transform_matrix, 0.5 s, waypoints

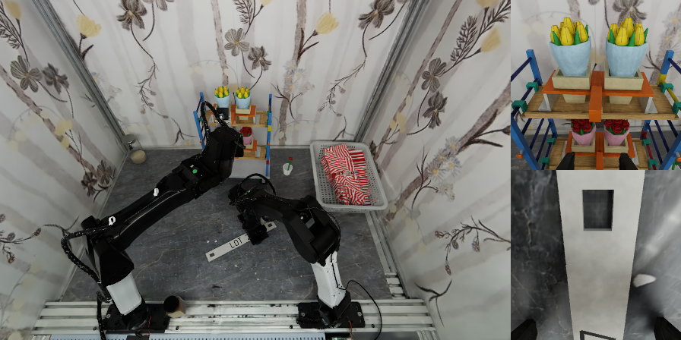R 279 -59 13, 0 -1 -100, -88 -47 0, 79. L 441 12 390, 98 -4 -20, -4 -100 0, 33. Camera -123 -67 891, 63 0 -77, -1 -100 0
right matrix: 0.470 -0.883 0.005 0.279 -0.883 -0.470 -0.007 -0.059 0.009 -0.001 -1.000 0.013; gripper: 0.079
left matrix: 0.196 -0.043 0.980 0.441 -0.006 -0.999 -0.043 0.012 0.981 0.002 -0.196 0.390; gripper: 0.033

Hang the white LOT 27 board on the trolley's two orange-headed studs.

right matrix: 0.466 -0.885 0.008 0.279 -0.885 -0.466 0.001 -0.059 0.003 -0.007 -1.000 0.013; gripper: 0.040
left matrix: 0.120 -0.177 0.977 0.462 0.076 -0.979 -0.187 0.027 0.990 0.097 -0.104 0.375
